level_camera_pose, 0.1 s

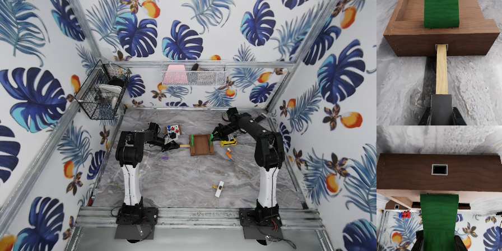R 155 805 556, -70 71 -1, 5 3 -100, 30. L -77 884 542, 84 53 6, 6 1 -100, 20. Camera 907, 0 78 63, 100 0 0
R539701389430571499505503400030 L481721386584553506506501400020

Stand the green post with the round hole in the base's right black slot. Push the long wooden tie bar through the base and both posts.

R539701389430571499505503400018 L484721386584554507508501400007
